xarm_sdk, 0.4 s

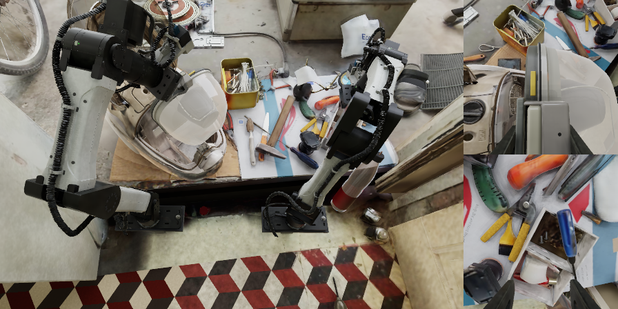R 339 -412 154, 18 -6 -98, -1 -100 5, 51. L 241 111 357, 43 -43 -79, -71 -70 0, 42. Camera -196 -11 842, 46 -2 -89, 1 -100 2
right.set_servo_cartesian([338.8, -411.9, 153.6, 176.8, -10.6, -0.2])
right.set_gripper_position(463)
left.set_servo_cartesian([241.5, 111.2, 357.0, -179.8, -37.9, -45.3])
left.set_gripper_position(383)

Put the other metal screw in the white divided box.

right.set_servo_cartesian([285.6, -336.0, 241.7, 179.0, -23.8, -2.8])
right.set_gripper_position(812)
left.set_servo_cartesian([255.5, 147.2, 312.8, -187.8, -36.8, -40.9])
left.set_gripper_position(211)
